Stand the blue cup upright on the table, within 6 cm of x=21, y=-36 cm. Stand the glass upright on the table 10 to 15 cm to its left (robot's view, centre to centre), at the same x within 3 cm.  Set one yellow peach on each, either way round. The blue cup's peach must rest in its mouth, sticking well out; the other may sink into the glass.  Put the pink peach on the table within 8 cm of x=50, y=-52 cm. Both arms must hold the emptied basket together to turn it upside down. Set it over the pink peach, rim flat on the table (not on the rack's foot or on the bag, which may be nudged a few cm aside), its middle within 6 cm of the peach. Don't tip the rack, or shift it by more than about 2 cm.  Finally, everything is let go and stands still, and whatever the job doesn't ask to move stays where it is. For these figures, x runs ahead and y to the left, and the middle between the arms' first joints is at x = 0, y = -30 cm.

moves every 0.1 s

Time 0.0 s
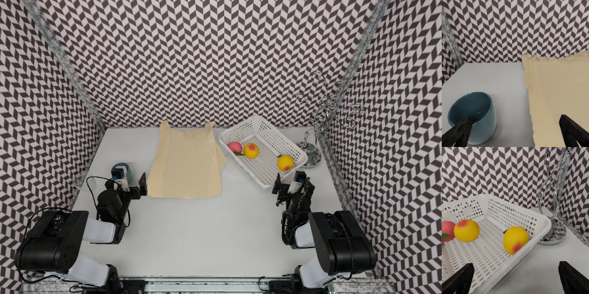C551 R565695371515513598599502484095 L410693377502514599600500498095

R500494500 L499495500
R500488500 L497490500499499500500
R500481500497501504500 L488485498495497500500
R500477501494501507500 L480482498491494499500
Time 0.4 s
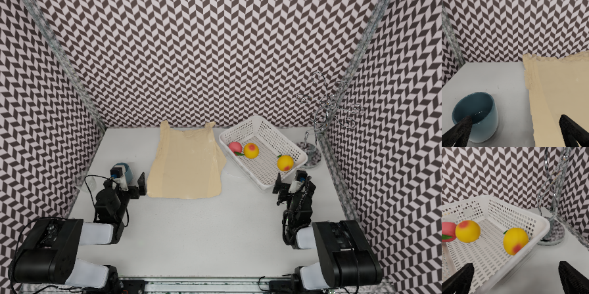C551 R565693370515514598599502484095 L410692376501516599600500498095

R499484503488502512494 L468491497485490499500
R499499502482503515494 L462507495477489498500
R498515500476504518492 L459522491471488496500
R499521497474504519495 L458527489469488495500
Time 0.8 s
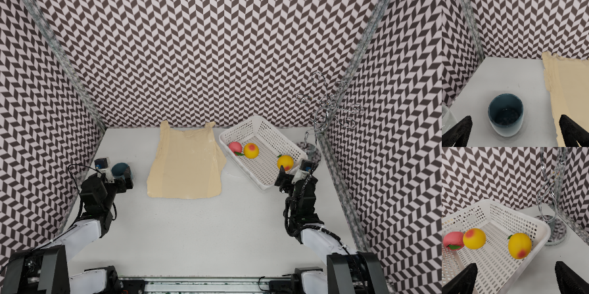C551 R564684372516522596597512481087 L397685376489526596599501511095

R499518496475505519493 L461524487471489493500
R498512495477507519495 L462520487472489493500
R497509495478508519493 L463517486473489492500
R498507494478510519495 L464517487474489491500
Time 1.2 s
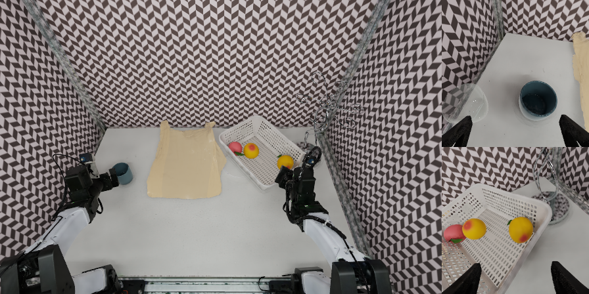C551 R564687372515547587592526471077 L381687375476551582596501528095

R499507494478510518494 L465519486474489490500
R499509493479510517500 L470519485476491490500
R499511492483508513500 L479515487481493491500
R500510492485508512495 L484513488484495492500
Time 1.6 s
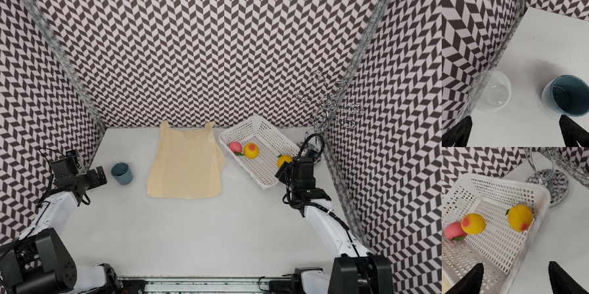C551 R562687372513561578586532461073 L370690373472567568593501538095

R501507494487507510495 L487510490487495492500
R501501497489507509500 L487508493489496493500
R501499498492506508500 L489505495491496494500
R501498498493505507500 L492504496493497495500
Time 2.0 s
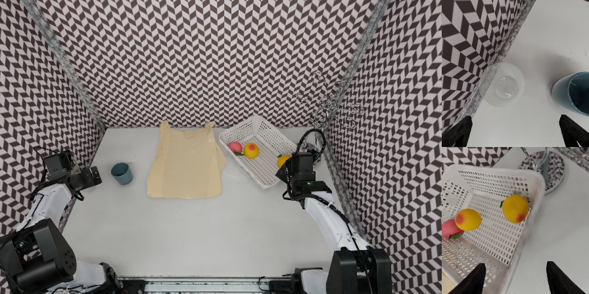C551 R562689370511571569580535452068 L365692371472576558590501543095

R502499498495504505500 L495503497495498496500
R501498499493506506500 L495503497495498496500
R501497500492508507500 L493502498495498496500
R501496501490509508500 L491502499495497496500
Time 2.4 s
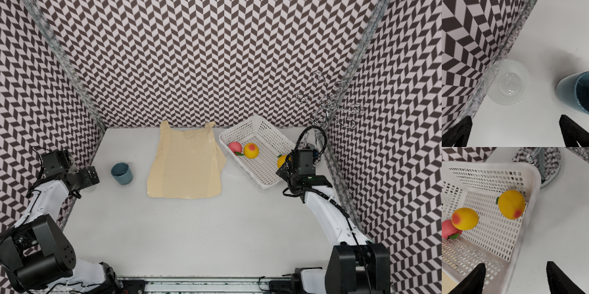C551 R562689370510576564576535445068 L363693370472580554589501545095

R501498499492507506500 L494501499496498497500
R501500497488510508494 L498502498497499497500
R502500495485512509494
R502499497483515510491
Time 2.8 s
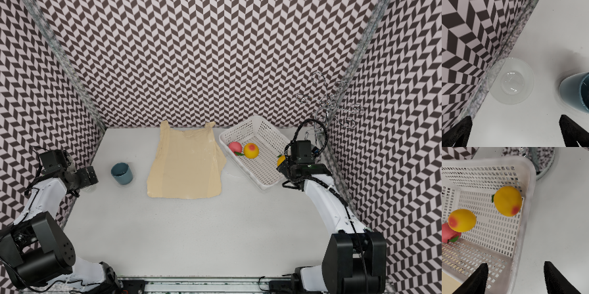C551 R562688371510583555569534436061 L362693369473581551589501546095

R502500494482515511494
R501503490484513509495 L498499501
R501503489486511507500 L499499502
R501503489490508505500
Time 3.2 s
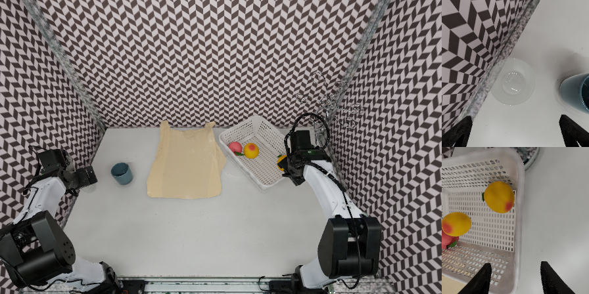C551 R561688371508590543559530425055 L362693370473582551589501546095

R502501492494505503500
R502500494496504502500
R502499497497503501500
R502498498498502501500
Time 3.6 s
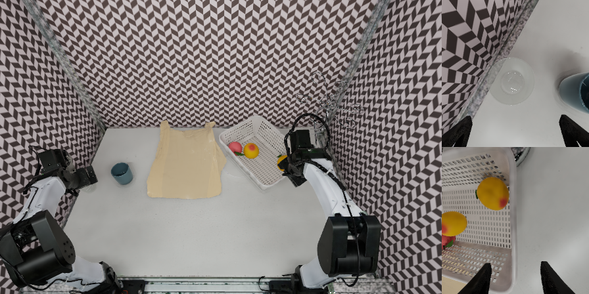C551 R561688369507592539556529422055 L362693370474582551589500546095

R502499500
R502500500
hold
hold
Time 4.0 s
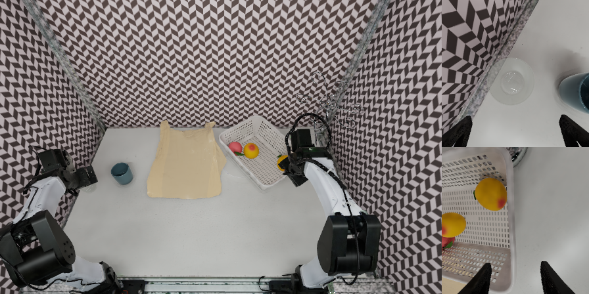C551 R562688369507592538555528421055 L362693370474582551589500546095

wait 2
R501505506 L497505503
R502511511 L495509506
R503522519501499499491 L490518511501499501500
R504529526502499499491 L485522516
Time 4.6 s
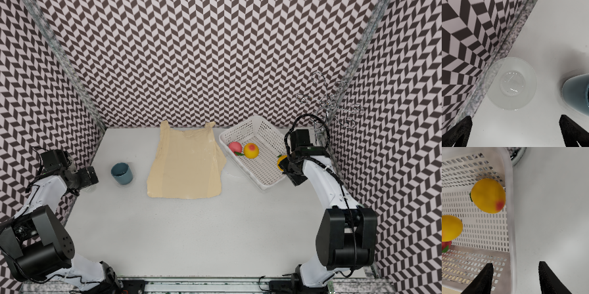C551 R562692372508593536554527420049 L361697371475583549589500546095

R504527525503498499495 L485520516503498502500
R504530522502498499491 L484524519502499502500
R503531519502498500491 L484527522503499502500
R502527514502498500493 L485526521503499502500
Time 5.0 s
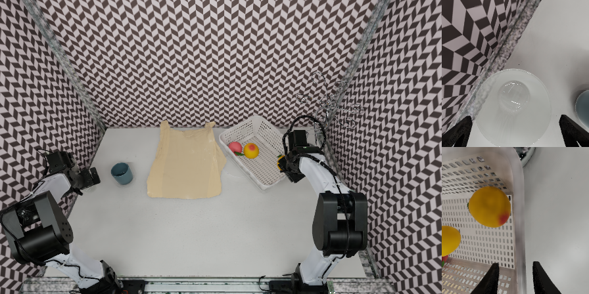C551 R564701379507593537554528420038 L357707376475584548588500547095

R501522508 L486521519503499502500
R500512504502498499482 L488508516504499503500
R500506502502498499482 L490500513505499503500
R500506500500498499482 L492496509504499503500
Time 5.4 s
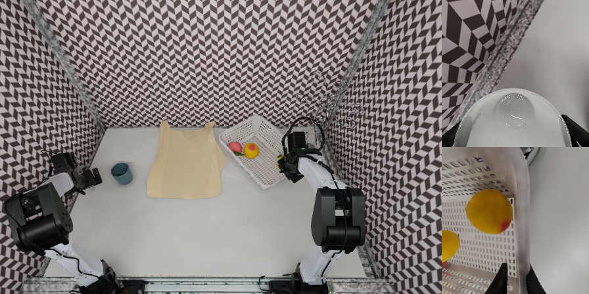C551 R564703381507592539554529421019 L355712380475584548588500547095

R500507498499498499487 L494497505503499502500
R500507498499498499489 L495498503502499502491
R500506498499498499494 L496499502502499502491
R497506493499500499500 L497499501501500501482
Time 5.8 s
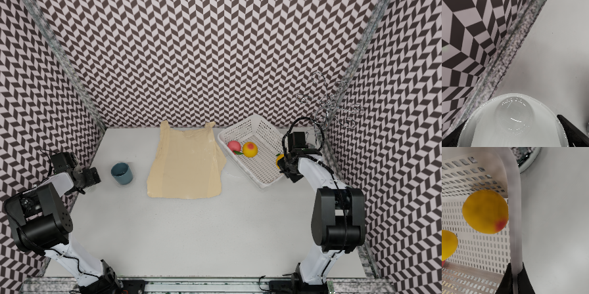C551 R564703381507592540554530421005 L355711381474582550588500547083

R494506487499503499500 L497500501501500501482
R486506474498509499500 L497500500500500501482
R480506463497516499496 L498501500500500501482
R472506455496520499496 L499494500500500501491
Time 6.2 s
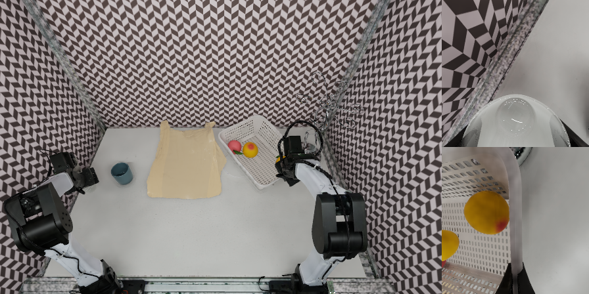C551 R560703377511590542549532419005 L354711381473582550588500547074

R470505452496522500496 L499488500500500501491
R481505461495519501496 L499488500500500501491
R484505462495520501496 L499473500
R484505461495522501496 L499459501
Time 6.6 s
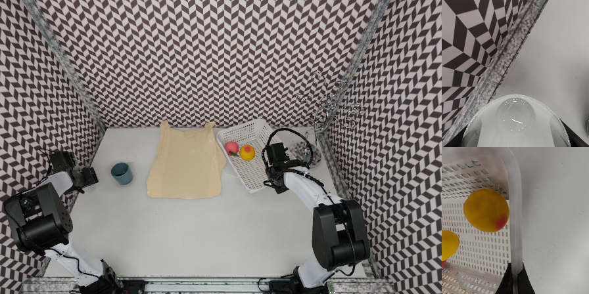C551 R552703371516590540539532413005 L354711381474583549588500547074

R486505462495520501496 L499456501
R482505459495521501496 L508450497503503502490
R480505458495522501496 L517450491502505501490
R484505462495520501496 L530461484501510501490
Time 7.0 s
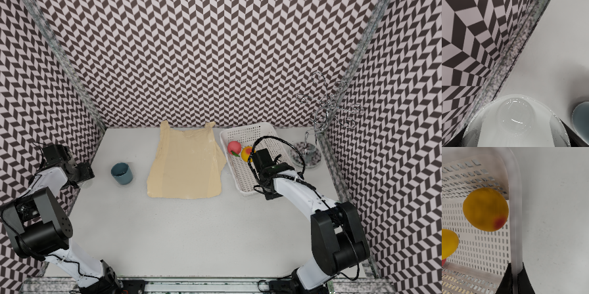C551 R544703363523590537522533408005 L355700380474583550588500547074

R489505466495517501496 L540471483501514501490
R496504472494514501496 L546482483501516501490
R499504476494510501496 L551494480500518499490
R501504479494507501496 L550498479500518499490
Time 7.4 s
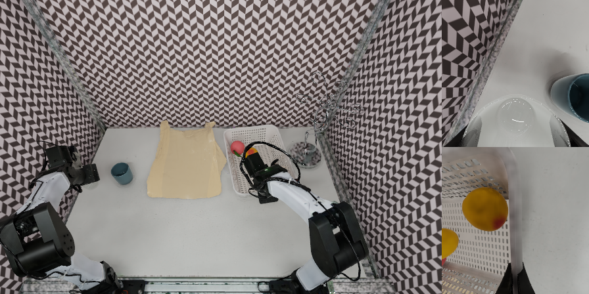C551 R541703360526590536512534407005 L367696375480582553594500535074

R501504482493504500496 L549497479500518500490
R501504482493503500496 L536493486502514500490
R502504483493503500536 L536492488502514500490
R502504483493503500536 L539494486502515500490
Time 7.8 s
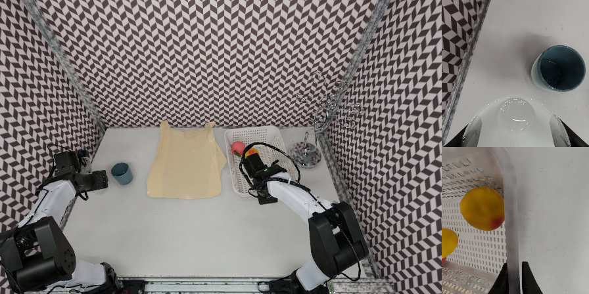C551 R541704358526591533509531406027 L377696370487583555597500522074

R502503485494502500525 L546496481502517500490
R501500493 L537495485502514500490
R501498499 L536495485502514500490
R501498500 L538496485502514500490
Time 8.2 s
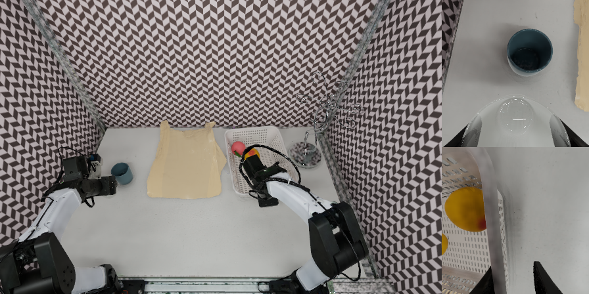C551 R541705355526592529507528404040 L388696366495582556600500509074

R501498500 L545499480501517500490
R501498500 L536497484501513500490
R500494499 L535497484501513499490
R499490498 L537499482501514499490
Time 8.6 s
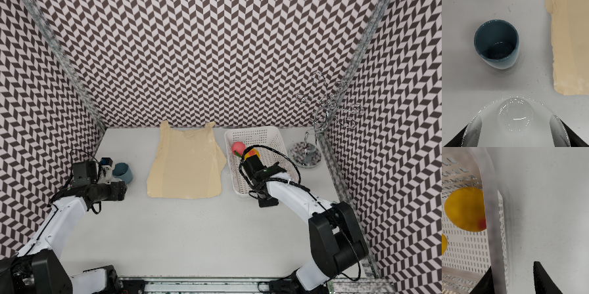C551 R541705355527592528508527404040 L397696362501582557600500498074

R497486497 L545501478500517499490
R497485499 L535500482500513499490
R495476500503500500508 L534499482501513499490
R493468499504500501508 L536500481501513500490
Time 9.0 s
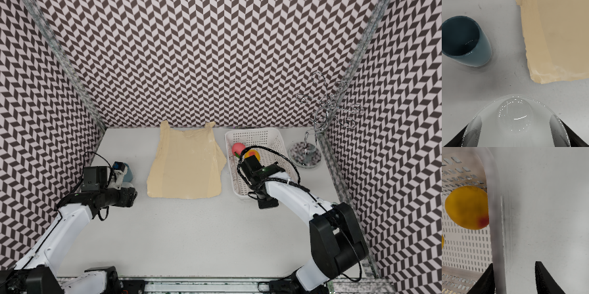C551 R540702352528593525509524403045 L410697357510582556599500483074

R491461499505499501505 L543501477501516500490
R494468500505500501500 L532500482500512500490
R497474504503497500505 L529500482500510500490
R499479507501495499505 L531502481500510500490
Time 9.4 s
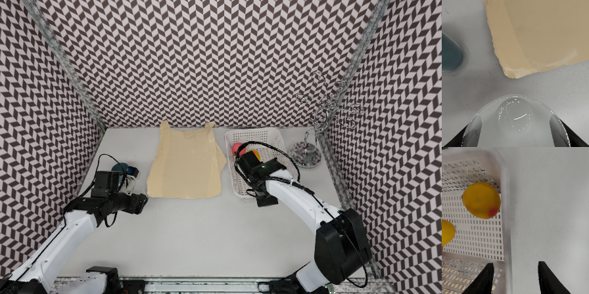C551 R538694351526593527511525404051 L422697352518582554595500468074

R497478511500492499500 L540503477500513500490
R497483511501493499500 L528501481500509500490
R497488514499490499500 L526501483500508500490
R498494516497487498500 L528502482500509500490
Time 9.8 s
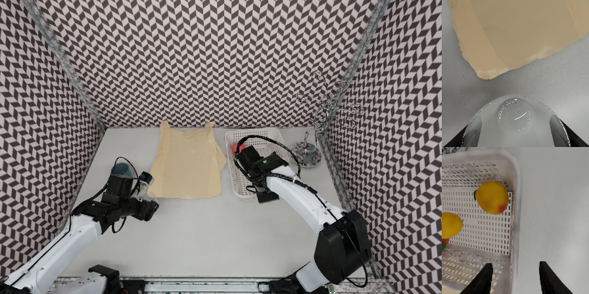C551 R537689352525593528519524405052 L433698347525582551590500456074

R497493521496484498500 L537503478500512500490
R498494518498487499500 L526501483501509499490
R498494518498486499507 L525500485501508499490
R497493519497485499507 L528500485502509499490
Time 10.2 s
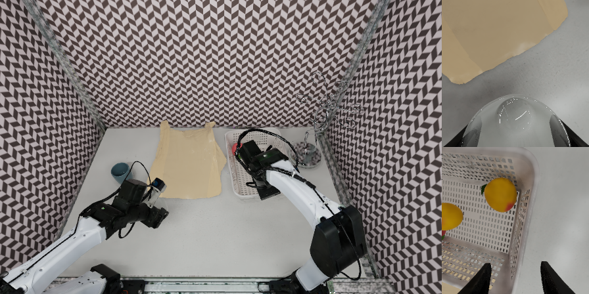C551 R537688355524593527530519406056 L441699342530583547584500446074

R497492523497484499500 L538500481502512499490
R497494520498488500500 L528500487502508499490
R498495518498487500500 L526501489502507499490
R498494519497485499500 L529500489502508499490
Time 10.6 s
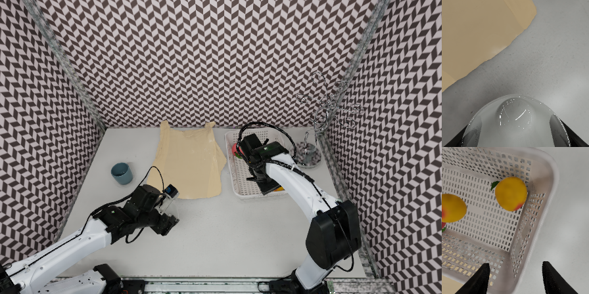C551 R536686359521594525542514411059 L453700336537583542576499435074

R498493523497483499500 L538500485502512499490
R497494526497480499507 L541506484502513498490
R497496527497478499507 L540509488503512497490
R497498523498481500500 L530505494504508496490
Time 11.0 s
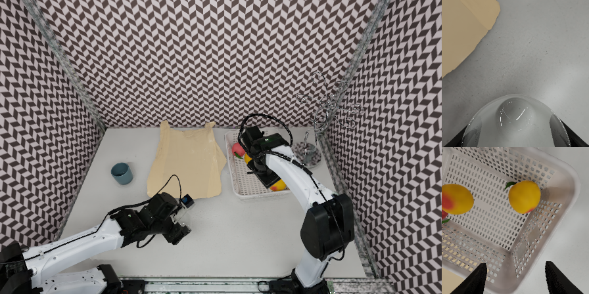C551 R536685364519595524555510417066 L464704330541584535566499425074

R497499525499480500500 L519513498504504497490
R497499527499478500500 L510521500504501497490
R496498532499475500508 L506521500503500498490
R496498534499473500508 L504514500503500498490
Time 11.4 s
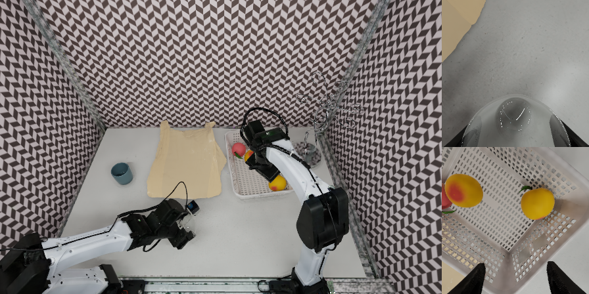C551 R536685369515596523570506429069 L467711328542584533563499422074

R496499533499472499507 L506500503504500496490
R500500500500500500500 L500500500500500500490
R500500500500500500500 L500500500
R501499498 L498500499
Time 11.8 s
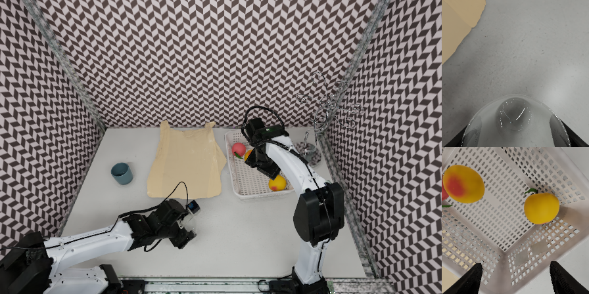C551 R536687371513597519578501438076 L468712329543584534563499422074

R500494507504500501500 L498500498
R499493510505500501500 L498500498
R499493510505500501500 L498500498
R499493513505497501500 L498500498500500501521
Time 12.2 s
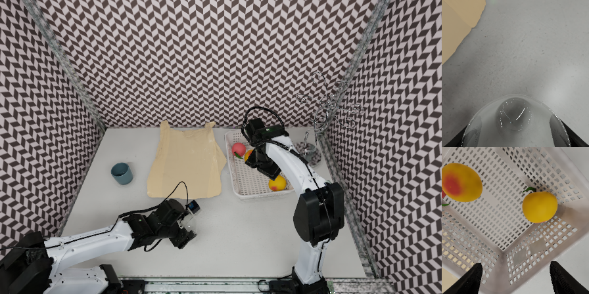C551 R537687371514597518578501438076 L468712329543584534563499422077

R498493517506495501500 L498500498499500501521
R496495526505488501500 L498499498499500501515
R494497532505482500500 L499499499
R493501538504477500507 L497493497
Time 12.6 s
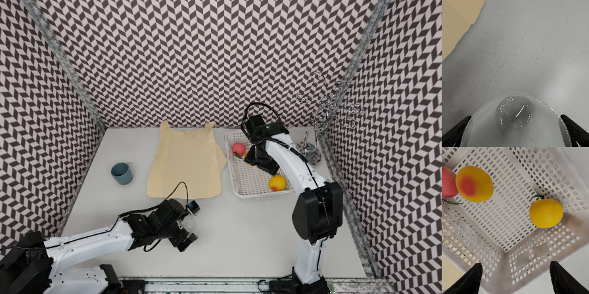C551 R535685375512597522585502447078 L467712328542585533563499422094

R494505540503474500507 L495487495
R494505540502474500507 L489475492
R494503540503474500500 L484464489
R494502532503478501500 L484468490
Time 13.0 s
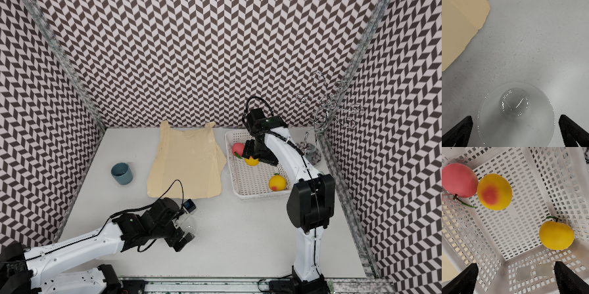C551 R534686384507597524594501467086 L465703327544583535563499422094

R495503529503479501500 L480470494499497502500
R495503529503480501500 L476474499497495504500
R495503530503481501500 L476474501496495504500
R495505529502481500505 L475470506497494504500
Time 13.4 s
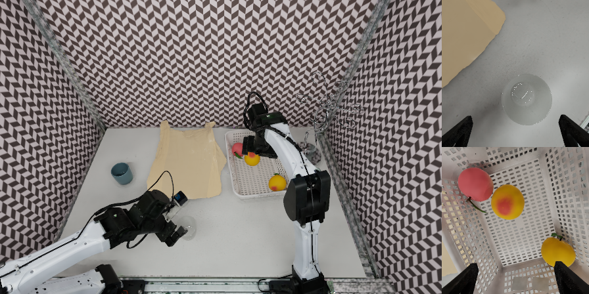C551 R533686391503596526599501485087 L459693329541583537568499427094

R495506527501480500505 L475470508496493504500
R496505527501480500500 L475471510496493504500
R496506527501480500500 L471478513495492504500
R497507526501480500500 L468487515493491505500
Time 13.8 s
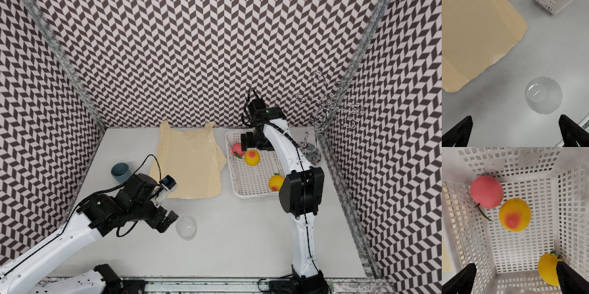C551 R533686398499596527600500502090 L451681335535584541577500436094

R497507524500482500500 L469493515492492505500
R497511520500485500500 L470498516492492504500
R498515517500487501500 L470501518493491503500
R498519513499489501500 L468503520494490503500
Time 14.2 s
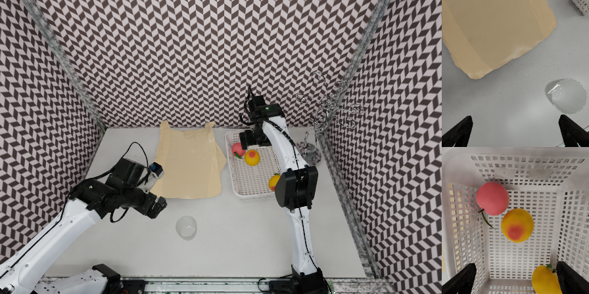C551 R532688402497596526599499516090 L440680343524588540586500448094

R499514513500492501500 L479503513495494502500
R498520516501495502500 L480502515496494501500
R498527516502497502500 L477501518496493501500
R497534518502498502500 L471501525495490501500
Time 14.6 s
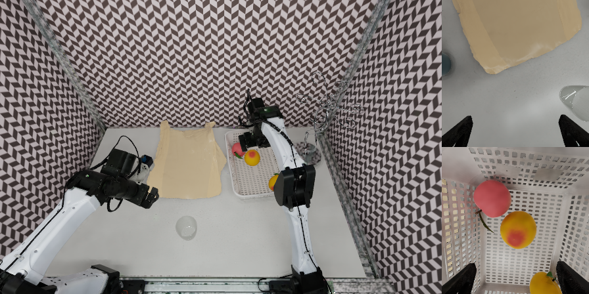C551 R532694403496597523598499520090 L431680350517590539591500459094

R498528517502499502500 L479501518496493501500
R497522522505499503500 L480503517496494500500
R496528523505499503500 L477505517496492500500
R496539523504499503500 L470506524495489501500
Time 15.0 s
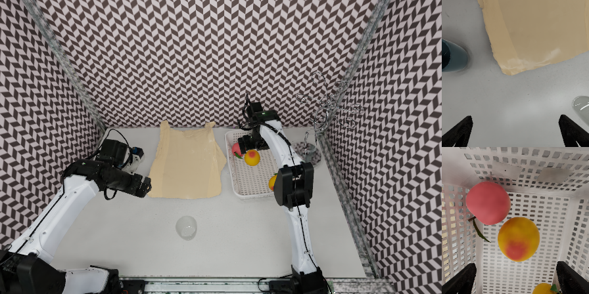C551 R531700406496597524598499521090 L423680358512592537595500470094

R497535519502499502500 L479506518496492501500
R497531519503499502500 L479508518496493500500
R498525518504499503500 L475509519496491500500
R498524518504499503500 L468511525496487500500
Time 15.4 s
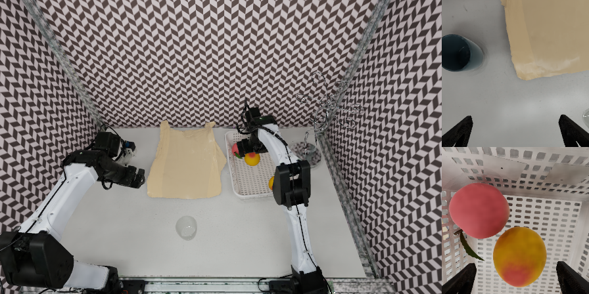C551 R531708408496597524598499521090 L415683365507594535598500481094

R498521515503499502500 L477510518496491500500
R498517515503499502500 L478510518497491500500
R499516512502499502500 L475509521497489501500
R499515512502499502500 L468511527496486501500
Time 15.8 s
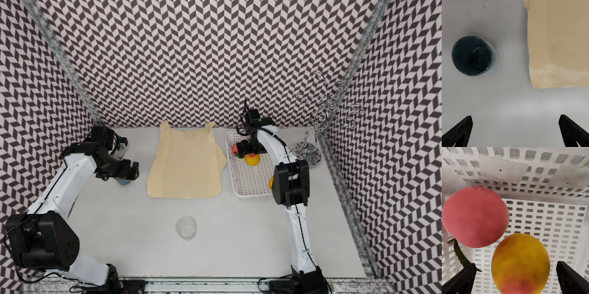C551 R530710409496597525598499521090 L407685372503595532600499492094

R499514511502499502500 L476511519496489500500
R499512511502499502500 L476513517496489500500
R500511510502499502500 L474512518495488500500
R500510510502499502500 L470511523495487501500
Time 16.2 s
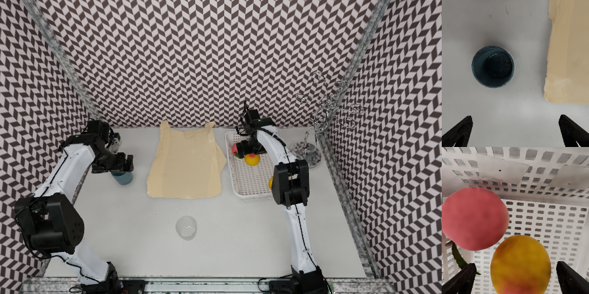C551 R530711409496597525598499521090 L399688380499596530600499504094

R500510510502499502494 L472513520495488500500
R500510510502499502494 L477514513494490500500
R500509508502499502487 L486510504495493500500
R500505506502500502487 L493507500496496500500
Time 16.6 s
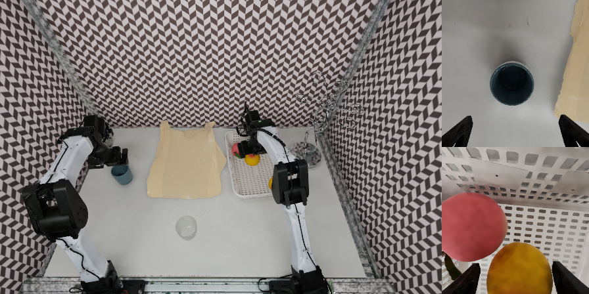C551 R530713411495597525598500521081 L392690386496596527599500513094

R499501503501500501487 L498506496497498500500
R499500500500500501487 L498505496497499500500
R500494496500500500487 L498505497
R501488492500500500487 L498504497
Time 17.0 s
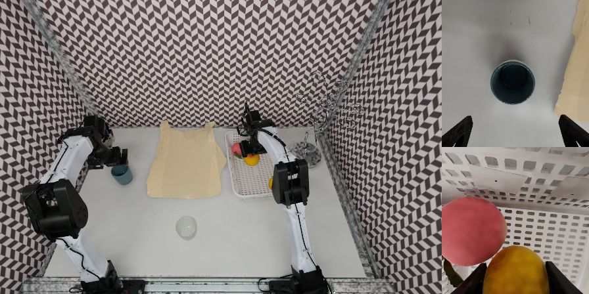C551 R530714412494596527598501521065 L392691386496597526599500514094

R503474486500500500487 L499504497
R505460480500500500487 L499504498
R505454478500500500494 L499502499
R505443479501500500494 L499502499
